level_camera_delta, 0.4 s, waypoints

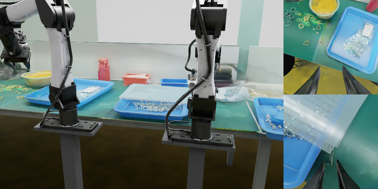R 232 379 1038, -8 95 31, 96 -1 29, 27. L -513 239 1136, -4 82 57, 100 0 6, 51. Camera 418, 0 30 95, 100 0 0

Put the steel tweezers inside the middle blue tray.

R499520504497502501499 L500500500500500500499
